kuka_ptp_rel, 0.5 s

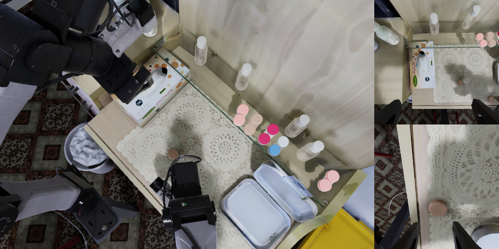R joints 54 98 64 -56 1 -38, 170 7 47, 0 0 -100, 100 4 0, 45. L joints 13 76 100 -83 7 12, 277 275 316, 51 -1 -86, -1 -100 0, 92. Camera 158 -1 798, 22 24 -95, 71 -70 -1

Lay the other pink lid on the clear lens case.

R: PTP_REL {A1 -0.25, A2 1.42, A3 -2.35, A4 3.80, A5 -0.12, A6 -0.21}
